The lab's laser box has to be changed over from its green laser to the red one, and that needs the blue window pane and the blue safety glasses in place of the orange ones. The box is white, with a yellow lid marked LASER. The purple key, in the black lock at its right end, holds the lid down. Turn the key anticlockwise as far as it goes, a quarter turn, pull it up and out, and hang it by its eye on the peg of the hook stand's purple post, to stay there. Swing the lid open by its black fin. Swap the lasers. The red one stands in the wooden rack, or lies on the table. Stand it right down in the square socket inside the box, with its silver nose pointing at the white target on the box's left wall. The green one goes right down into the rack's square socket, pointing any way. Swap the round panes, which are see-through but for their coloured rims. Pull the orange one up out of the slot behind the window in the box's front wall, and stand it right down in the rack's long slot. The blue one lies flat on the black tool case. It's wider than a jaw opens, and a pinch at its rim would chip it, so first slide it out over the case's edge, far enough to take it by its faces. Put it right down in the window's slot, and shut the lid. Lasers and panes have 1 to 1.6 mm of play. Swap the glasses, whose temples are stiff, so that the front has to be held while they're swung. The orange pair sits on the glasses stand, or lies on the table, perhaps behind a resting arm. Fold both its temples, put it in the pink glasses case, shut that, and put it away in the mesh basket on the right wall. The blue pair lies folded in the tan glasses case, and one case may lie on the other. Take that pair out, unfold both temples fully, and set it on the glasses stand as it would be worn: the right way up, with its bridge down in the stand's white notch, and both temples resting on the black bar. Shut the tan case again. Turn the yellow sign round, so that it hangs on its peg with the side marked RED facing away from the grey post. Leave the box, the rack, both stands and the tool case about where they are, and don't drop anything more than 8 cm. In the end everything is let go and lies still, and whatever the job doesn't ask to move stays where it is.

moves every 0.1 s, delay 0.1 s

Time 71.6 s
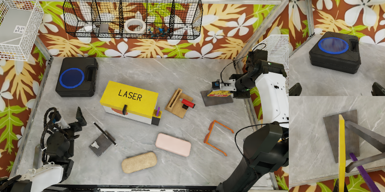C563 R606670348504597526509474596004 L418679325482514597597489519094

R498496507501499502498
R498495508502499502498
R497495508503499502498
R497494510503499503498
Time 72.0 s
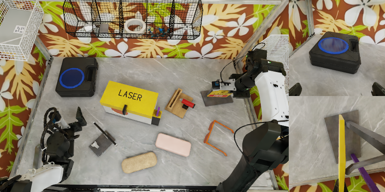C563 R606671349504597523510476597004 L418679325482514597597489519094

R497494510504499502498
R497494510504499502498
R498493509505499502498
R498493509505499502498
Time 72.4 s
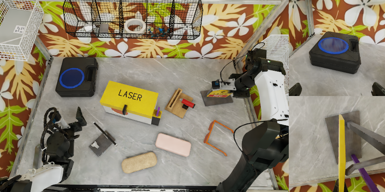C563 R606671349503597522510477597004 L418679325482514597597489519094

R498493509505499502498
R498493509505499502498
R498493509505499502498
R498493509505499502498
R499494508504499501498
R500495506503500500498
R501496505
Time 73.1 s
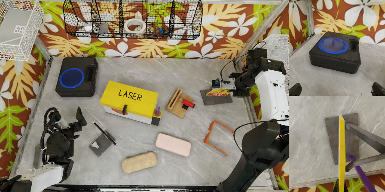C563 R605671350501597524510476597004 L418679325482514597597489519094

R501497504
R501497504
R502497504
R502497504
R502497504
R502498503
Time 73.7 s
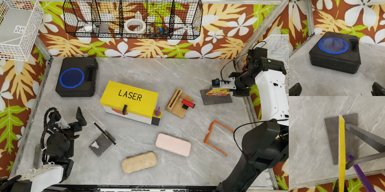C563 R605670350501597525510475596004 L418679325482514597597489519094

R502498503
R502498503
R502498503
R502498503
R502498503
R502498502
R502498502
R502498502
R502498502
R502499502
R500500501500500500498
R500500500
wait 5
R500500497500502500498
R500499494501504500498
R500500493501504500498
R499497490501505500498
R499491487501506500498
